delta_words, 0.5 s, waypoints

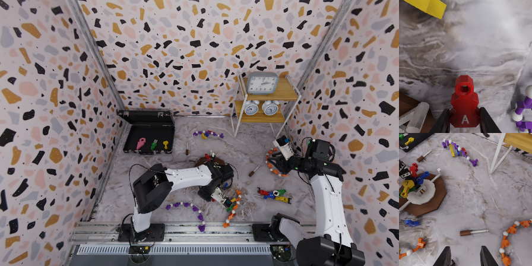R 344 641 388, -45 65 61, 80 0 59, 29. L 59 832 285, -2 100 0, -60 -1 -80, 33. Camera 879, 2 77 64, 100 -2 0

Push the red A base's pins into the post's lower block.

R right 0 tipaway 0 open 1 L right 3 up 14 away 2 tipaway 1 tipright 1 close 33
